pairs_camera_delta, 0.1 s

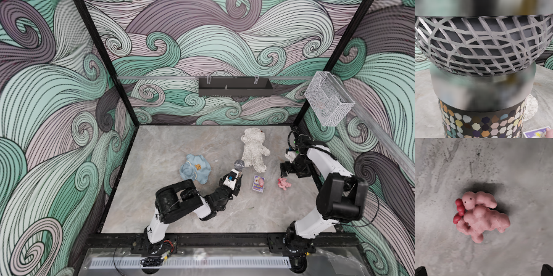R 426 194 860, 1 65 76, 100 0 -1, 88. L 147 180 833, 55 -63 55, 84 42 -35, 40. Camera 881, 0 -64 -76

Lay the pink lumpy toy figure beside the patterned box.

R: position x=-2 y=-11 z=-15 rotation rx=+1.1 ry=-0.5 rz=-0.1 grip=+1 | L: grip=-7
